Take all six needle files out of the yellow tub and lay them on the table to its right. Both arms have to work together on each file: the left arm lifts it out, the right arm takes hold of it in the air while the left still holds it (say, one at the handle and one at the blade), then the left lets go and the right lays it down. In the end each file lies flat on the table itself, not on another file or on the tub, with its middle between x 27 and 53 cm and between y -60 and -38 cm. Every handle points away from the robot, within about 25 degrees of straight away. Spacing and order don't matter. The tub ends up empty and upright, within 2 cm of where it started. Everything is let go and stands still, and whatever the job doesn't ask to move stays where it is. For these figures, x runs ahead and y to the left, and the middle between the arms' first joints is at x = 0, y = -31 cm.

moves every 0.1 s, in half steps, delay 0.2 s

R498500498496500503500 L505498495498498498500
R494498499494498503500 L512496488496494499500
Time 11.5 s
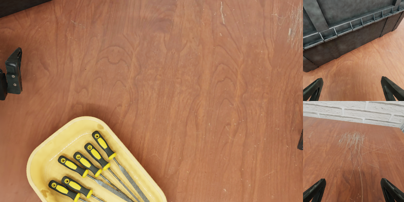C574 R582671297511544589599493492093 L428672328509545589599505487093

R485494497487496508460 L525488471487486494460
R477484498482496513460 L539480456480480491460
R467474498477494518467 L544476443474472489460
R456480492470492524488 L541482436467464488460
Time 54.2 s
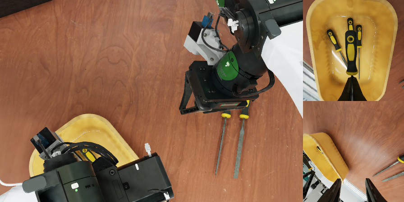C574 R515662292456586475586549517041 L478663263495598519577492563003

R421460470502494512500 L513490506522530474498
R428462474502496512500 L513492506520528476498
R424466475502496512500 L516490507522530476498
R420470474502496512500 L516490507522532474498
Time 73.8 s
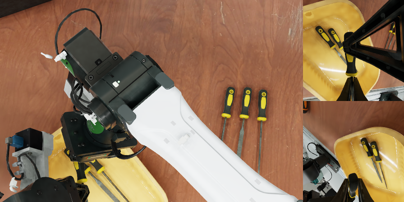C574 R471662275451583474581555522017 L474662262542584535585450517006

R500508500
R500508500
R500508500
R500506500 L497490496
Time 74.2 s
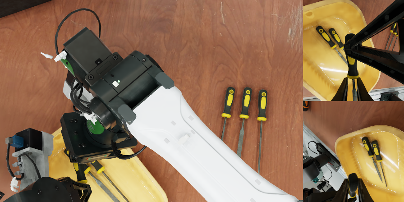C574 R471662274451583473580555523017 L474662262542584534585451517015

R500504502 L492482491
R509504504500504498490 L490474490
R518502507 L488468490
R541502513500508500490 L495478497497492507500
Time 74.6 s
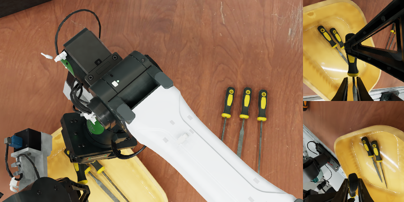C574 R471662274451583472580555523017 L473660262541585534586451517015

R563500521500512502490 L502490502492484514500
R580490528505514503490 L508498513491476520500
R582464536512514510490 L508506521490470522500
R573454533515510514490 L504506522492470522500
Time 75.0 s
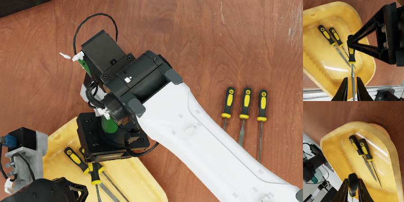C574 R480668276453583470584552514017 L475657262537587533586455523015

R573458531515508514490 L504500524491470520500
R574468527512506512490 L504500524492470522500
R580476526510506508490 L504502524492468524500
R556476516510504508490 L495502515495476519500
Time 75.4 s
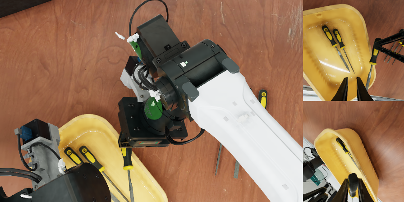C574 R493666282448582477583555509017 L479657265524592531586465537015

R556474516510502508490 L493510516495476519500
R562478515510504508490 L491514516494474521500
R574480517510504508490 L498520521492470524500
R559478514509504506490 L495516515493478520500
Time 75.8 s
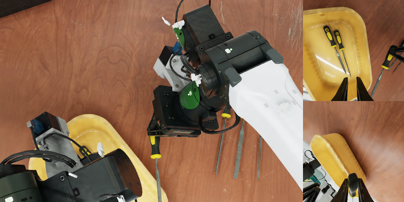C574 R503666286446582480583556505017 L481658268513595530584474548015

R560482516509504506490 L488530512493476520500
R561486513509504506490 L484544511494474521500
R572490513509504506490 L488560512491472526500
R559486512509504504490 L488548510494478521500
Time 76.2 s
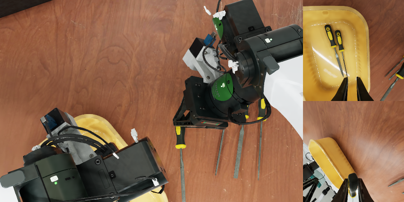C574 R514667289444581483582557502017 L483662270503597526580482558015

R559490514509504504490 L485546507495480517500
R561496511509504504490 L485550505499482514500
R571504511507504505490 L485564505497482515500
R561502511507504505490 L486558503498486513500
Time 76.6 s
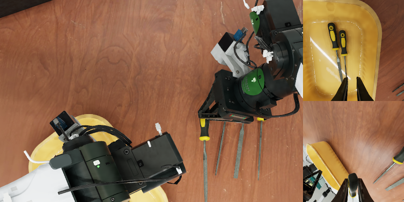C574 R525669293442580487581558498017 L483670271492597521575491565015

R561506513505504505490 L482552501500490510500
R561516511503504506490 L484542501501494508500
R567524512501504506490 L484544501501496508500
R556524508 L484540501499498508500
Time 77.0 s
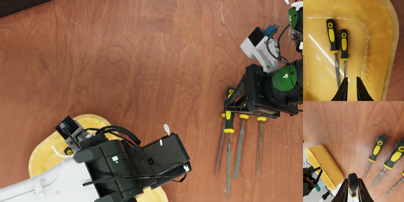C574 R536670297440580493580560496017 L483677271489597520572494569015

R559524510498504502490 L482530499499498508500
R559520514501502504490 L482518499501498508500
R564518517501504504490 L480514500499498508500
R557516512 L477514498500498510500
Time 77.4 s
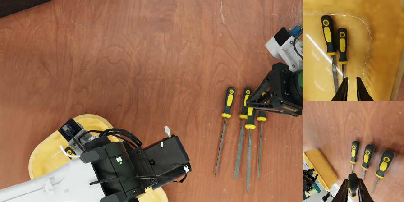C574 R547675300439579495579561492017 L484680272489597520572494569015

R548516505501502504490 L477514496500498510500
R535514504 L479512498499498508500
R529514503501500504490 L486508499499498506500
R523512502 L492502499
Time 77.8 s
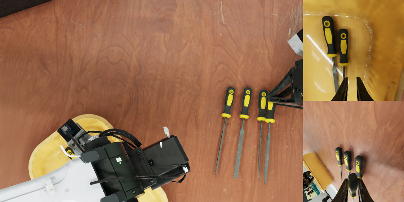C574 R557679303438579498578561490017 L482682271487597520572495570014

R520510500 L494500499
R512504500 L496500499
R506504497 L496500499
R501508496 L496500499
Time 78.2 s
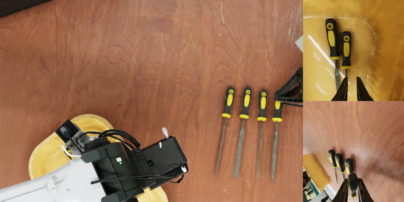C574 R560682304438578499578562489017 L482682272486597520571496570014

R501512496
R504516497
R504510497
R504508497
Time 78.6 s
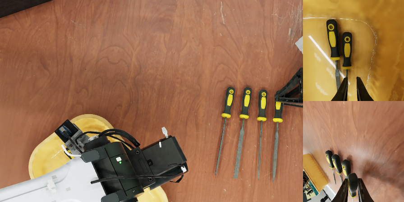C574 R561684304438578498578562489017 L481682272486597520571496570014

R502506498
R499506496
R499504494
R499504494
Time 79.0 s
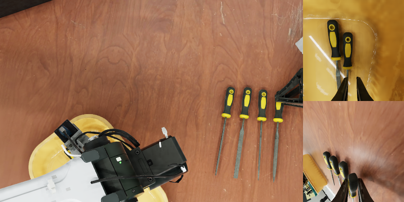C574 R561684305438578499578562490017 L481682272485597520571496570014

R499504492
R499504492
R499504492
R499502494
R499502496
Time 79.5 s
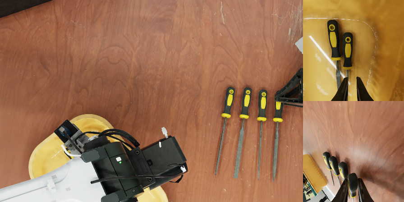C574 R561685304438578499578562490017 L481682272485597520571497570014

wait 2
R499506496496502501490 L500500498
R499512494 L497500496
R499516494494502501490 L497506494500502502500
R499520494492502501490 L497512496499502504500
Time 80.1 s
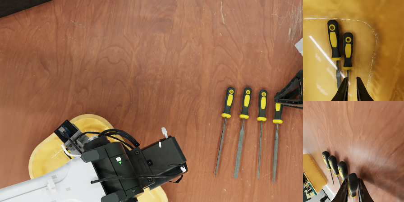C574 R561685304437578498577563490017 L481682271485597519571497570014

R500514498 L497518496497502507500
R500516498 L493524497496500509500
R504512497495498495514 L493528495496500511500
R506510497495498495500 L495528495496500509500
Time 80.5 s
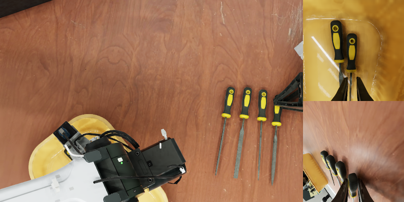C574 R561686303435576498575565488017 L479685271481597518571501570014

R512502498495498495500 L495522497498502509500
R520502496496498491491 L497520496497500507500
R530490497496498489491 L497520496497500507500
R536474497496498491494 L497518496497500507500
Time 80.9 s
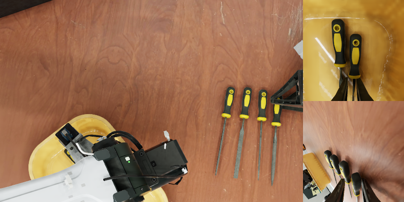C574 R560685303433574497574566487025 L479687270478596516571504570014

R531448501498496490500 L497518496
R522434496499494492500 L497518496
R498436488497490492500 L497520496499500504486
R478442482497486492500 L497520496499500504486
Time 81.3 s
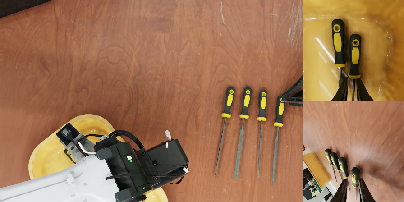C574 R564680304435576497575565487020 L479687270478596516571505570014

R455442478498484490522 L495514493496500503500
R437436477502482489522 L495508495498500502500
R421428478504482489512 L501490496501500496500
R418426476506486489500 L506470499504502489500
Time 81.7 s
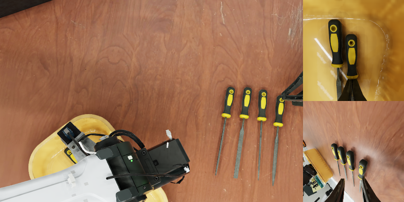C574 R560676302435576491576564490041 L479687271478596517571503570003

R431438476504490489500 L509460502505500485498
R433448476502492489500 L513442504507504480498
R431452478502494489500 L519426505510510478498
R425452477502494489500 L517420503510514478498
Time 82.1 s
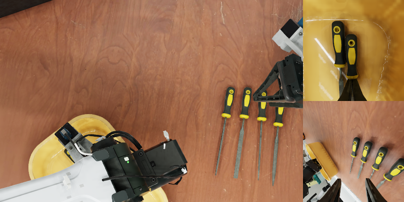C574 R546669299437577487578563498041 L479685271481596518571501570003

R446456483504496489500 L513438502507512482498
R445456488506496491500 L508440501507516484498
R443454488506496491500 L508438501507522482498
R430450486508496490500 L508428501509526480498
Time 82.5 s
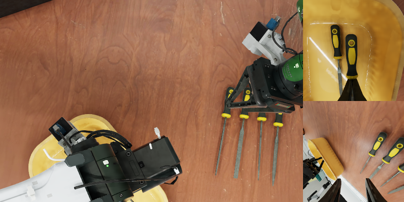C574 R535666296439577482579562501041 L480677272489597522574493567003

R444452492511496492500 L508438501509522482498
R440448497513496492500 L508446499509524482498
R437446499515496493500 L506452497509526482498
R426446497515496491500 L508446497510528478498
